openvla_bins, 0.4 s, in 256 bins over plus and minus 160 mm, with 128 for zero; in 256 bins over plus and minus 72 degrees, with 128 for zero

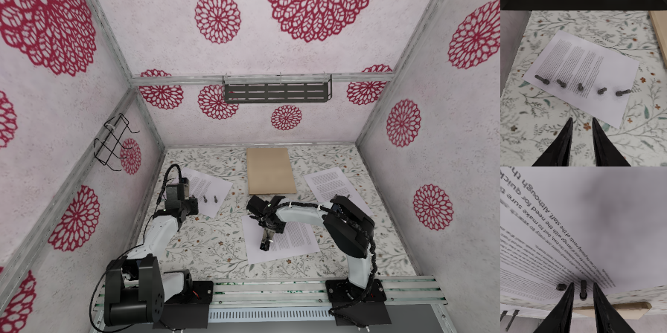R 100 254 906, 11 41 91, -93 -28 24, 27. L -256 156 886, -3 -2 100, 100 -7 3, 28. Camera 880, -1 -63 -77

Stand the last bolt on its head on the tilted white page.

129 127 124 127 128 127 0 128 128 128 128 128 128 75
